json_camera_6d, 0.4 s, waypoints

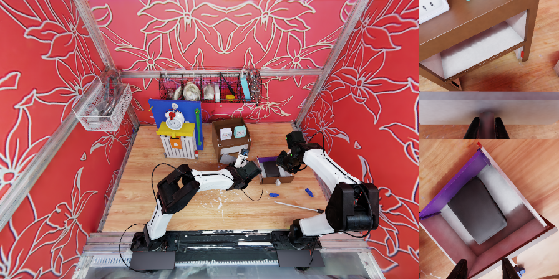R 366 136 859, 0 40 92, 78 57 -25, 35. L 135 132 880, 3 -25 97, 96 29 4, 14. Camera 862, -1 -66 -75
{"right": {"position": [0.366, 0.136, 0.859], "rotation": [0.625, -0.716, 0.311, 0.781, 0.575, -0.246], "gripper": 0.035}, "left": {"position": [0.135, 0.132, 0.880], "rotation": [0.292, -0.923, -0.251, 0.956, 0.291, 0.043], "gripper": 0.014}}

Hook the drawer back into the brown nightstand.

{"right": {"position": [0.362, 0.167, 0.851], "rotation": [0.275, -0.923, 0.271, 0.962, 0.264, -0.075], "gripper": 0.042}, "left": {"position": [0.159, 0.109, 0.907], "rotation": [-0.023, -0.880, -0.475, 0.999, -0.032, 0.010], "gripper": 0.000}}
